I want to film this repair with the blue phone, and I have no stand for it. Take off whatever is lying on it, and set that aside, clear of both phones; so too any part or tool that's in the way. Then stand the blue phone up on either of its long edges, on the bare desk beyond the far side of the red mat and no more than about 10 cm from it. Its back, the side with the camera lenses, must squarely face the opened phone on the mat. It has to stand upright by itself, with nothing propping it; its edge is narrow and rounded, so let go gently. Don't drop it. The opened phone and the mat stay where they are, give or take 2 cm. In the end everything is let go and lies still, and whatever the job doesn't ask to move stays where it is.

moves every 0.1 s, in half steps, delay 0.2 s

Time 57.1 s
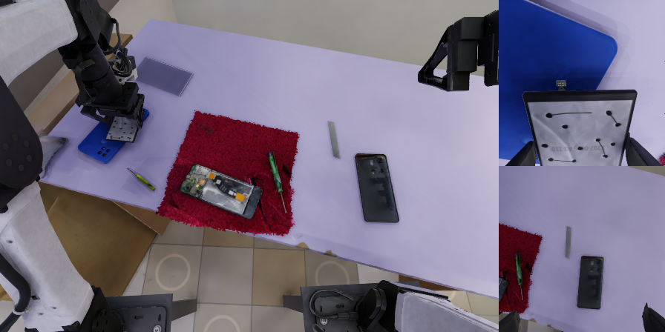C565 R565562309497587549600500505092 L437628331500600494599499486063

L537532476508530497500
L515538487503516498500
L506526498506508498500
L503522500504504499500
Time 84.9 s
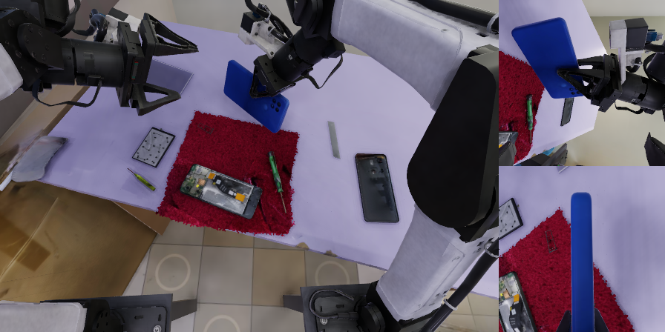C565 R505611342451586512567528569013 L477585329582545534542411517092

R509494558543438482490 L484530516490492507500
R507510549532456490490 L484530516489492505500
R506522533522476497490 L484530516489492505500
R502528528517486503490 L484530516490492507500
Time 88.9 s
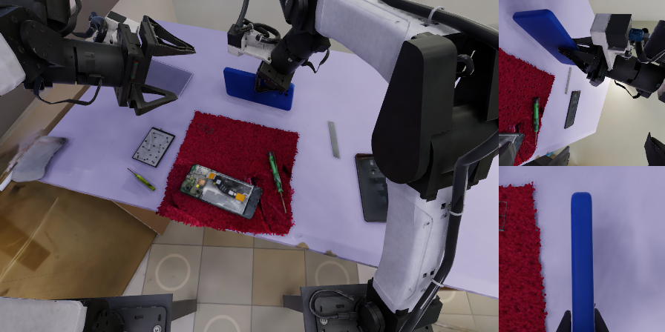C565 R507621354459590516534499594013 L475587330581548535544412521092

R496508498
R497510500
R497510500
R496514498
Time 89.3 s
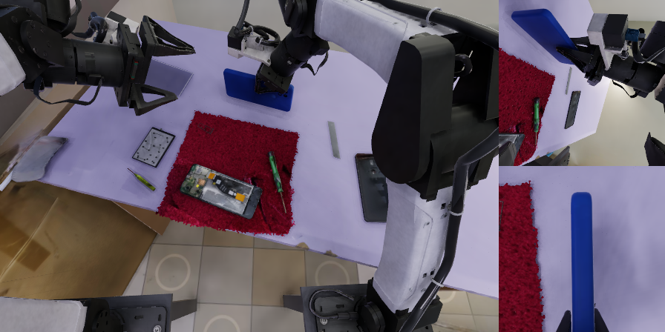C565 R507622354458589517534498594013 L475588330580548535544412521092

R496516498
R498514497
R498514497
R498512497
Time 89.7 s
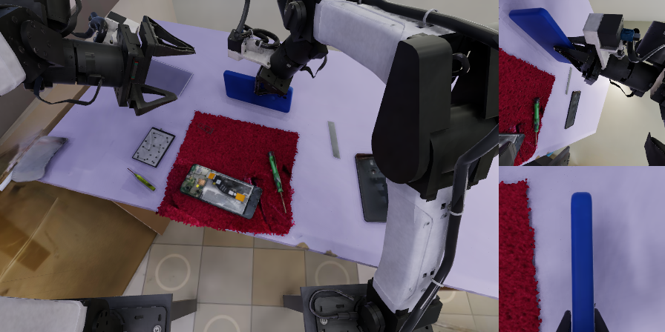C565 R507624354458589517534498594013 L475588330580548535544412521092

R498512497
R498514497
R498514497497498502490
R498514497
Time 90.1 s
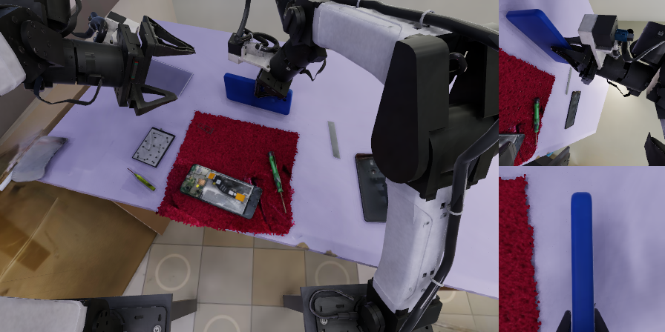C565 R507626354458589517534498594013 L475588331580548535544412521092

R498514497
R498516497495498503490
R498518494494498502490
R498522494494498502490
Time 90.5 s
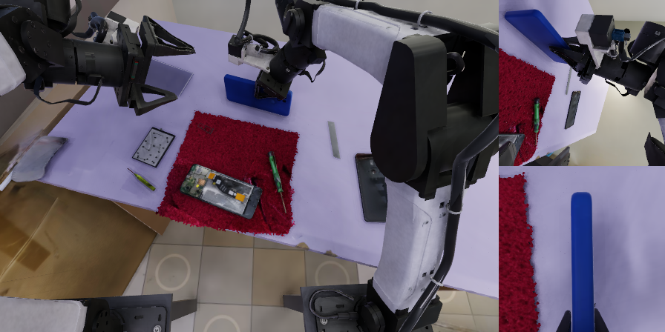C565 R507626354458589517534498594013 L475588331580548535544412521092

R498524494493498500490
R497528492493498500490
R498530494493498500490
R500500500500500500490
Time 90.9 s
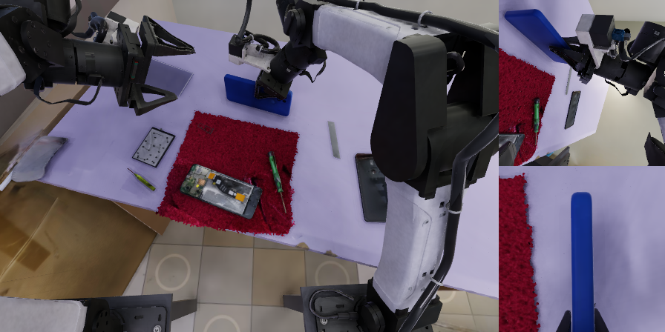C565 R507626354457589516534499594013 L475588331580548535544412521092

hold
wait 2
R500502500500500500514
hold
hold
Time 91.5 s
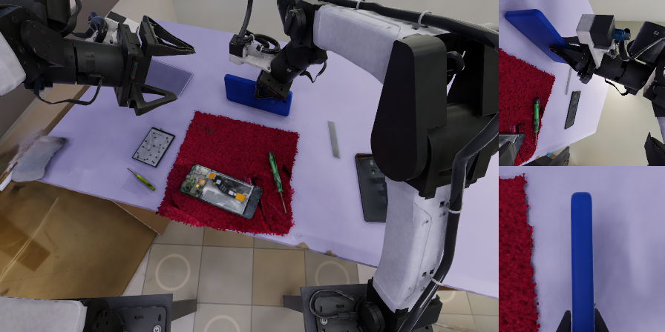C565 R507627354457589516534499594015 L475588331580548535544412521092

R500502500500500500490
R500502500500500500490
R500502500500500500495
hold
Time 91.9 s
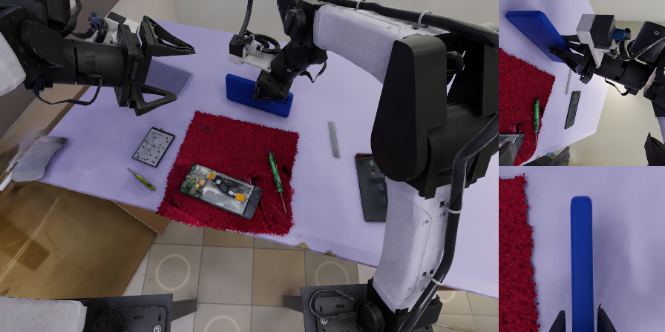C565 R507627354457589516534499594019 L475588330580548535544412521092

hold
hold
R500502497499500498504
hold
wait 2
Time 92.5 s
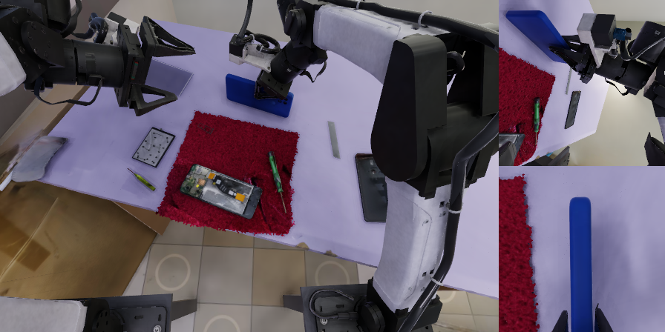C565 R507626354457589517534499594019 L475588330580548535544413521092

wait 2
R502502499500500500510
R502502499500500500510
R500502497498500501505
hold
